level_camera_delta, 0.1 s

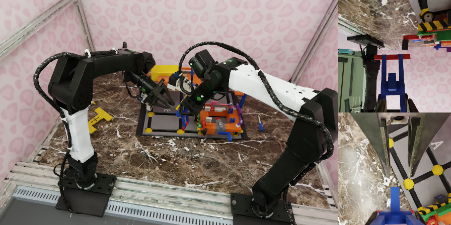R 58 546 516, -46 86 20, 47 5 88, 38. L 7 558 548, 76 52 -39, 44 2 90, 23. Camera 746, 0 74 67, 100 0 0

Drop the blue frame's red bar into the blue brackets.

R500500500500500500462 L493501499496500501501
